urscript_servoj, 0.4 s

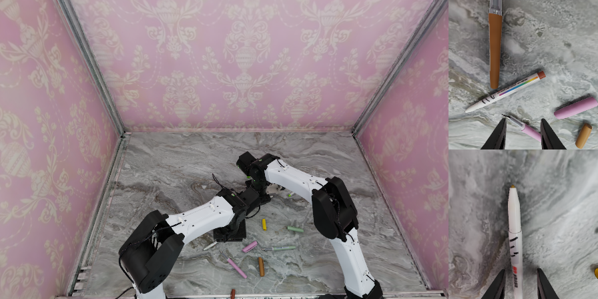R joints 37 133 108 -65 0 110, 356 -35 14, 1 0 -100, -95 -30 -1, 31. L joints -49 100 69 -59 0 -48, 201 74 53, 0 0 -100, 1 -100 0, 34. Camera -93 111 891, 63 -3 -78, -2 -100 2
servoj([0.6469, 2.3176, 1.8798, -1.1262, 0.0062, 1.9148]) # right
rq_move(171) # right
servoj([-0.8514, 1.7437, 1.1992, -1.0223, 0.0053, -0.8434]) # left
rq_move(161) # left

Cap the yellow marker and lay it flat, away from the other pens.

servoj([0.6359, 2.3270, 1.8759, -1.1126, 0.0058, 1.9043]) # right
rq_move(189) # right
rq_move(165) # left
